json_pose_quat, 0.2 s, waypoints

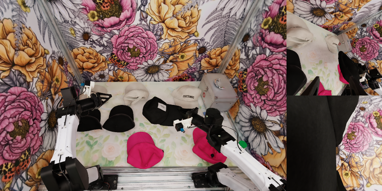R 297 -141 236, 75 63 -21, 23 6 97, 5. L 336 244 305, 58 -76 -28, -29 -51 81, 50. Camera -133 58 866, 65 0 -76, -2 -100 -1
{"right": {"position": [0.297, -0.141, 0.236], "rotation": [0.233, 0.365, 0.688, 0.582], "gripper": 0.005}, "left": {"position": [0.336, 0.244, 0.305], "rotation": [0.492, 0.800, 0.032, 0.342], "gripper": 0.050}}

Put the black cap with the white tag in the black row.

{"right": {"position": [0.273, -0.115, 0.284], "rotation": [0.191, 0.235, 0.678, 0.670], "gripper": 0.000}, "left": {"position": [0.308, 0.219, 0.313], "rotation": [0.567, 0.782, 0.062, 0.251]}}
